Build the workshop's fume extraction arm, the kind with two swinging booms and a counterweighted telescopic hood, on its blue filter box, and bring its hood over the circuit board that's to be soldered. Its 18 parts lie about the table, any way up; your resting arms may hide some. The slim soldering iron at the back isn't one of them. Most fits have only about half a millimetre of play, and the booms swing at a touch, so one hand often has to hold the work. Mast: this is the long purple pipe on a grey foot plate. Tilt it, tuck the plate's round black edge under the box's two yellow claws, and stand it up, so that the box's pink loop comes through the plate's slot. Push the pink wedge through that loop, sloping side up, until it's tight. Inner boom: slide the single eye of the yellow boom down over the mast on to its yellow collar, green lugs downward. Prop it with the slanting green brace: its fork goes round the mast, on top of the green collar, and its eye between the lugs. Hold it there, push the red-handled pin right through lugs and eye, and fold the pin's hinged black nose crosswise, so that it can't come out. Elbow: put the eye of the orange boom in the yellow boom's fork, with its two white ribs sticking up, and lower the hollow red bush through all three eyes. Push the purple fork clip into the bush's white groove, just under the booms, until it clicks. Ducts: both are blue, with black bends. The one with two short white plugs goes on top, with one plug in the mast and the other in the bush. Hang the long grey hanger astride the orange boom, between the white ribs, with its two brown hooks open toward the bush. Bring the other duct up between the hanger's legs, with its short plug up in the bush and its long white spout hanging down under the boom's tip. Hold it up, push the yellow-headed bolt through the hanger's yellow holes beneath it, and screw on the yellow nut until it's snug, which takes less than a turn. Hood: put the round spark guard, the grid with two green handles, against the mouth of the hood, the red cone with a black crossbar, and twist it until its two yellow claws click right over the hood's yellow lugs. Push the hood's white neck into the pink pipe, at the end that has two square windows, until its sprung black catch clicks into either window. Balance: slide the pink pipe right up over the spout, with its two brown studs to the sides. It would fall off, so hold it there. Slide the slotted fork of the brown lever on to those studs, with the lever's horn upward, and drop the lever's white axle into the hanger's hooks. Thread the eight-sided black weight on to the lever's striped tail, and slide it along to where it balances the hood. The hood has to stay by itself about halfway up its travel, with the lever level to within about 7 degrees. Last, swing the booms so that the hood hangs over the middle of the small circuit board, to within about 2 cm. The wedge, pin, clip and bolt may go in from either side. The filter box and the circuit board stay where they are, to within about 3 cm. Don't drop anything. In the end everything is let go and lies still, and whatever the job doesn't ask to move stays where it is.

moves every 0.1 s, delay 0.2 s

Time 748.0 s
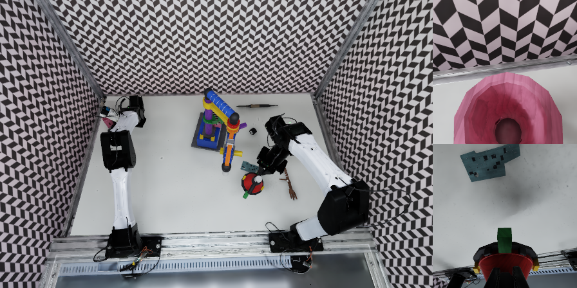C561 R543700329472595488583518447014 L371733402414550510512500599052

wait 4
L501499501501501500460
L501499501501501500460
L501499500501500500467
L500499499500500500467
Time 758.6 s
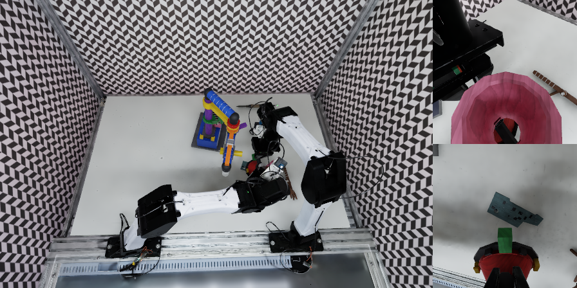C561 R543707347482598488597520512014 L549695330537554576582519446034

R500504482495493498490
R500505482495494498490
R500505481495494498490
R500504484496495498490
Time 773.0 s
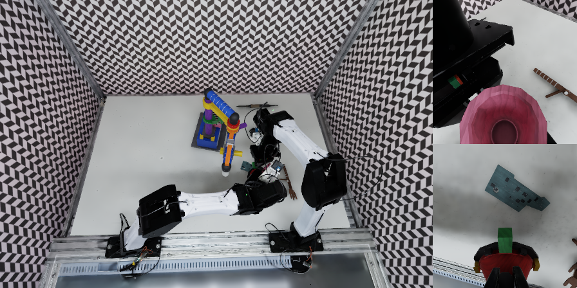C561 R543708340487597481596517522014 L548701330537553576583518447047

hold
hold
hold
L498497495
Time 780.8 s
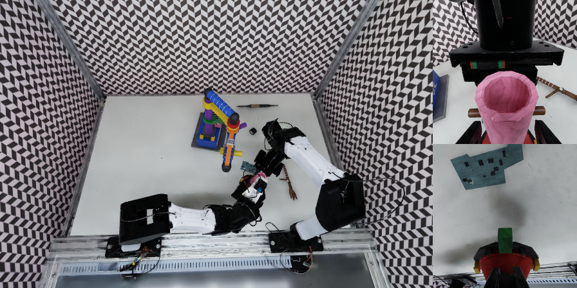C561 R542708330471595487582518446014 L538697321549525583582518446053

L500499500500500500460
L500499500500500500466
L500500500500500500469
L499500500500500500469
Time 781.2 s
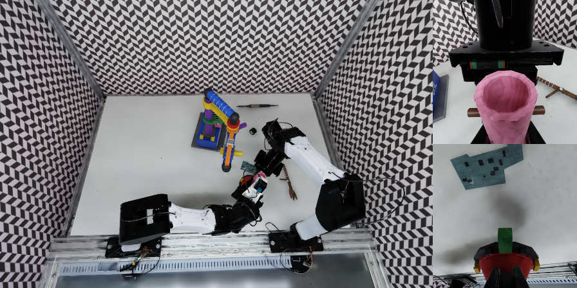C561 R542708330471595487582518446014 L539697321549525583582518446033

L500500500500500500469
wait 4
R500500500500500500514
R500500500500500500514
R500500500500500500512
hold
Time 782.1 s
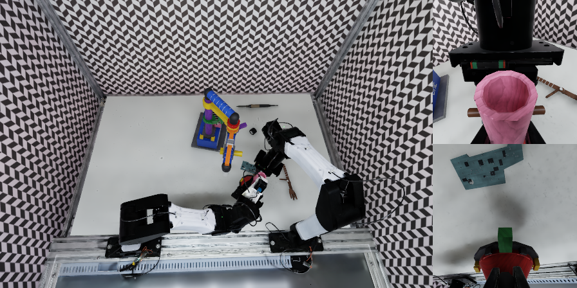C561 R542708330471595487582518446020 L539697321549525583582518446033

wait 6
R501497501
R502494501
R503490501
R505487502
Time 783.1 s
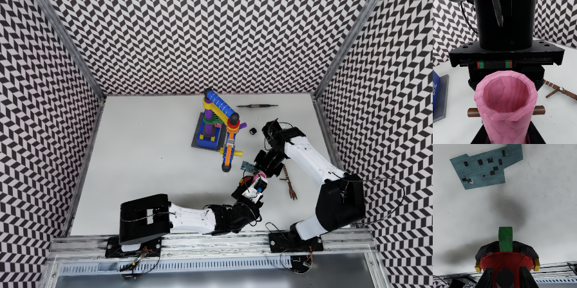C561 R542708330471595487582518446026 L539697321549525583582518446033

R506485502
R507485501
R511486500500498498500
R516487499500497497500
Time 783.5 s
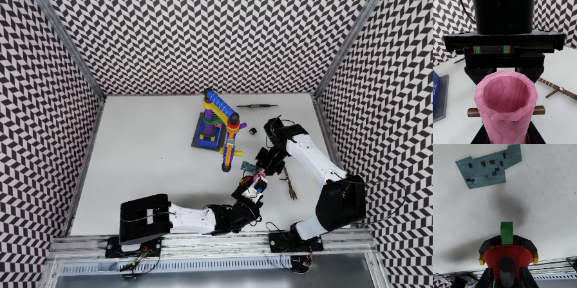C561 R543705331471595487582518445026 L539697321549525583582518446033

R529489499500494494500
R540491499500491492500
R541494498500491491500
R543496497500488489500
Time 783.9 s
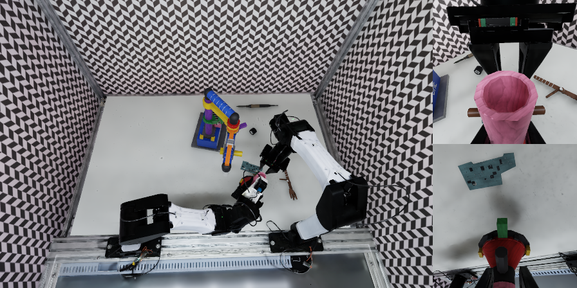C561 R547701332472595487583517446026 L539697321549525583582518446033

R545498497500486487500
R549497498500485486500
R538499498499488489500
R539501498499486487500
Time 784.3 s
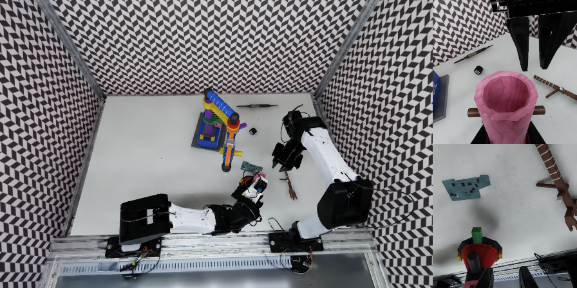C561 R560698333481597488588511453026 L539697321549525583582518446033

R542503499499484485500
R540503500499486485500
R540505502499484483500
R539507503499482481500
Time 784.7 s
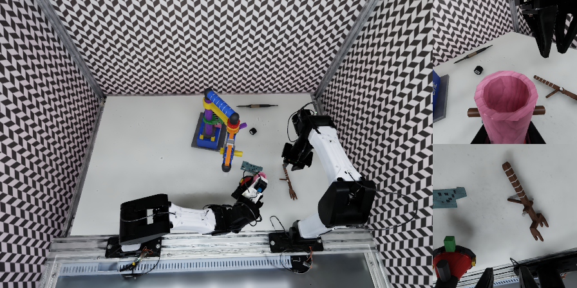C561 R571698333494599487593501462026 L539697321549525583582518446033

R534512505500480478500
R529517506501479477500
R518524505501479476500
R509525508502479476500
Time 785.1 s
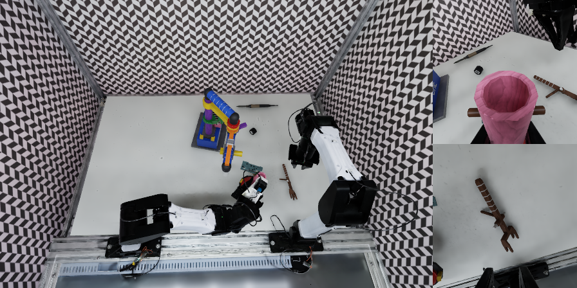C561 R581700334511599488596486477026 L539697321549525583582518446033

R498526510504480477500
R493525512505482478500
R494520511505487482500
R494517511505491485500
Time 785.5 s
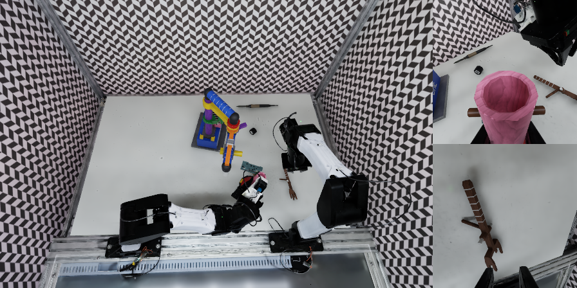C561 R580709334533594492594467499026 L539697321549525583582518446033

R495515509505495488500
R494515506504496489500
R495514504503497491500
R497512504502498491500
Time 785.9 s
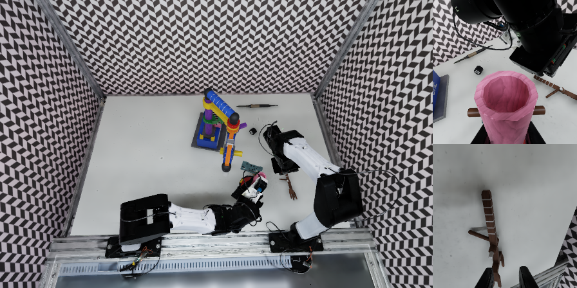C561 R576713336543590500590457508026 L539697321549525583582518446033

R499510503502498492500
R499509502502498492500
R499509501502498493500
R499509501501498493500
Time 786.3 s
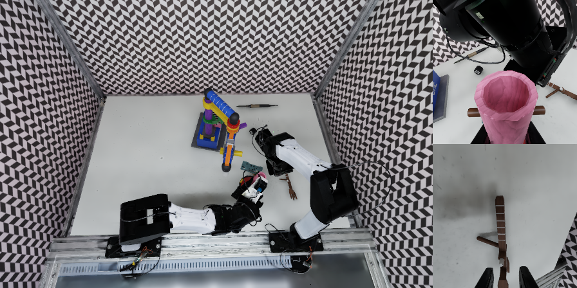C561 R573716337548588503587452511026 L539697321549525583582518446033

R500508500501498493500
R502506500501499494500
R504504500501500495500
R505504500501500495500
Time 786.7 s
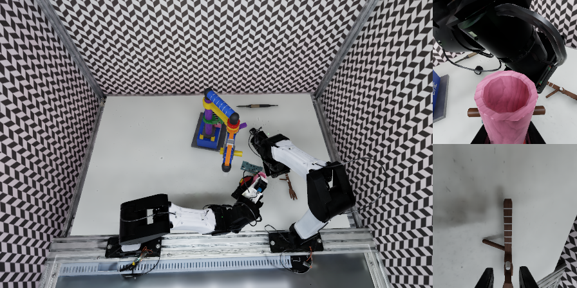C561 R571718337550587505586450512026 L539697321549525583582518446033

R505504499500500495500
R505504499500500496500
R504503499500499497500
R503502500
